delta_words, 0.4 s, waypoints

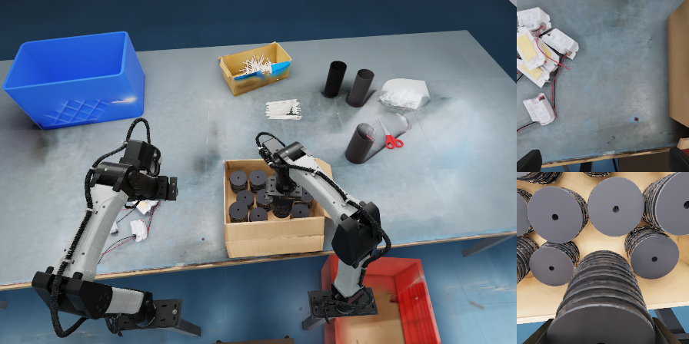R 78 813 427, 0 100 4, 100 0 -6, 68. L -301 745 414, 4 94 35, 100 -4 0, 93. Camera 996, 0 84 55, 100 0 0

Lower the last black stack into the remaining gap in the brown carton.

R left 5 down 5 away 1 tipnear 1 close 42 L left 9 down 11 away 11 tipnear 1 ccw 3 tipleft 2 open 1
